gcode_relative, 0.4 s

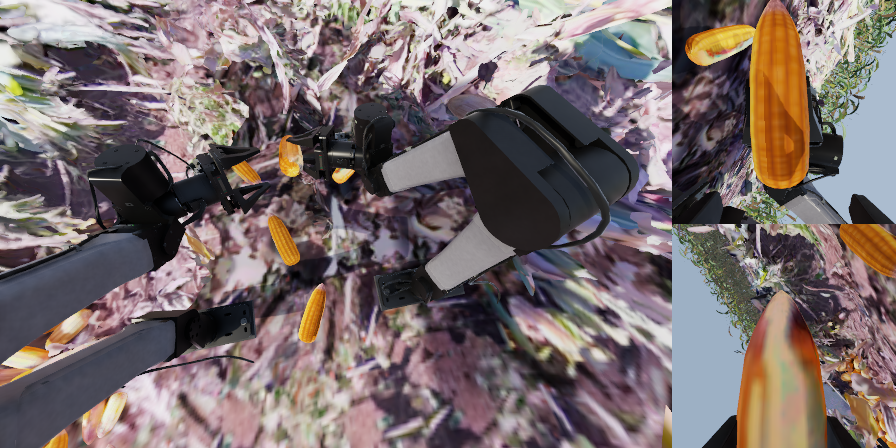R 346 -4 274, 38 89 -24, -53 -1 -85, 47. L 284 71 318, 38 -90 -21, 49 0 87, 74. Camera 48 -14 715, 24 -11 -96, -18 -98 7

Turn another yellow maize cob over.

T1 G91 G1 X1.3 Y-0.2 Z0.4 A0.1 B0.0 C0.0 S35.3
T2 G91 G1 X1.3 Y0.5 Z0.0 A0.2 B-0.1 C0.4 S74.8
